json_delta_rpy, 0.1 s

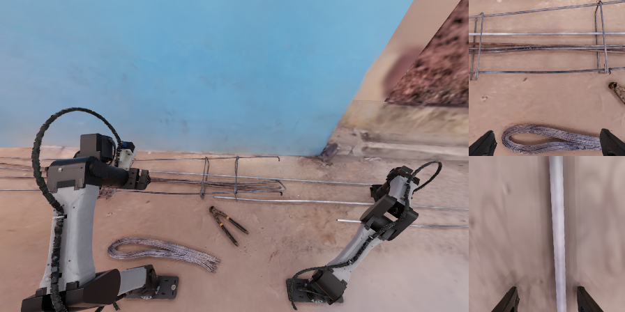R 367 -714 17, 8 -21 -98, -99 9 -10, 55. L 277 351 300, 48 1 -88, -2 -100 -2, 93. Camera -53 12 828, 65 -1 -76, 2 -100 2

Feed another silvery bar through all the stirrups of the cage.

{"right": {"position": {"x": 0.8, "y": 0.0, "z": 0.3}, "rotation": {"roll": -0.1, "pitch": -0.1, "yaw": 0.2}, "grip": 0.60}}
